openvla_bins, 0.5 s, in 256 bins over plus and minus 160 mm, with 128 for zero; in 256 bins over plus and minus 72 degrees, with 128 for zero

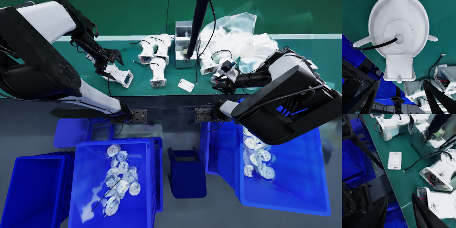R 235 -159 495, -62 -16 77, 42 -90 15, 49. L -289 -233 518, 19 24 95, 36 -92 16, 95. Camera 569, 0 -17 -99

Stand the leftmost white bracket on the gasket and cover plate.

128 128 128 128 128 128 136 127 134 164 128 128 127 255
